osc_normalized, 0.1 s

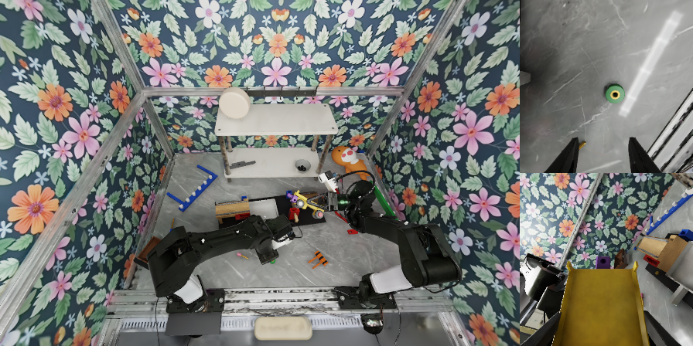R 278 -105 237, 4 100 -1, 48 -3 -88, 68. L 146 49 84, 6 -12 -99, -92 -38 -1, 46. Camera -125 84 908, 63 -1 -78, -2 -100 0

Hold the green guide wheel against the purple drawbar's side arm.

[0.000, 0.000, 0.000, 0.000, 0.000, 0.000, -0.09, 0.000, -0.017, -0.023, 0.027, 0.014, 0.028, 0.00]
